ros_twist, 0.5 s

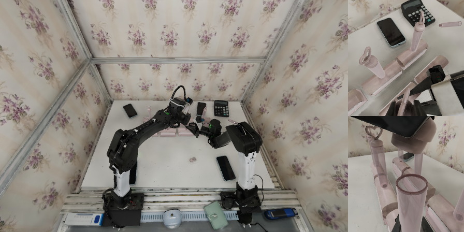R 418 -52 103, 44 89 -11, 89 -45 -1, 19. L 420 -46 201, 54 -55 -64, -68 -73 5, 20. Camera -133 56 875, 63 -2 -77, -2 -100 1

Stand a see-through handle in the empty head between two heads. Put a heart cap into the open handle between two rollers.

right_twist: {linear: {x: 0.000, y: 0.000, z: 0.000}, angular: {x: 0.00, y: 0.00, z: 0.00}}
right_gripper: {position: 0.013}
left_twist: {linear: {x: -0.001, y: 0.001, z: -0.002}, angular: {x: -0.01, y: 0.00, z: 0.00}}
left_gripper: {position: 0.014}
